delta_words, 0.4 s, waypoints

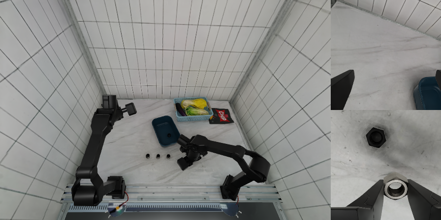R 180 833 300, 2 100 -3, 85 -1 53, 19. L -231 590 497, 1 64 77, 94 -28 22, 85. Camera 880, 2 75 66, 100 -2 0

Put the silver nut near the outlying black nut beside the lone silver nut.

R left 35 up 26 away 25 ccw 10 close 19 L right 0 open 1
